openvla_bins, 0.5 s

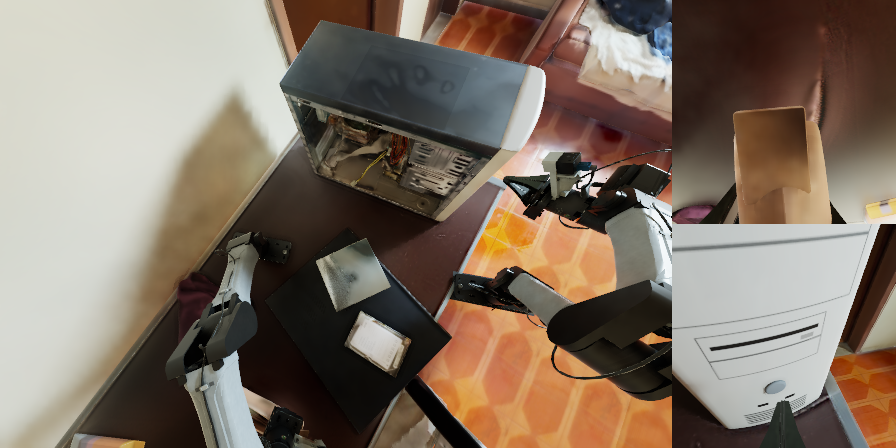R 409 -103 543, -65 -52 55, 69 -71 15, 0. L -130 470 547, -16 31 94, -38 86 -35, 41. Camera 713, -11 -29 -95

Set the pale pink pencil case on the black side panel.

128 128 128 128 128 128 0 145 84 140 135 134 161 99
